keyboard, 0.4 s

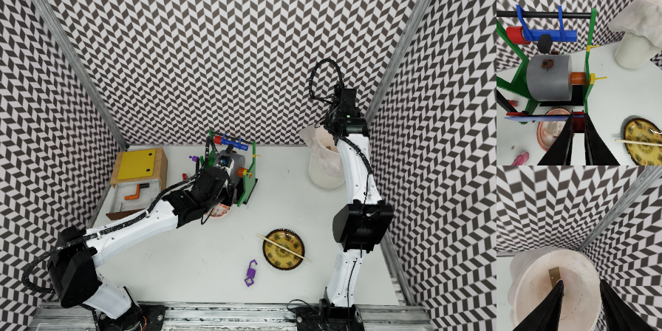R 332 550 655, 44 50 74, 87 -43 -23, 50. L -71 675 468, 33 58 74, 92 -2 -39, 15. Camera 887, -1 78 63, 100 1 0

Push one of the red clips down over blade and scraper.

L> d4 f4 w8 x15
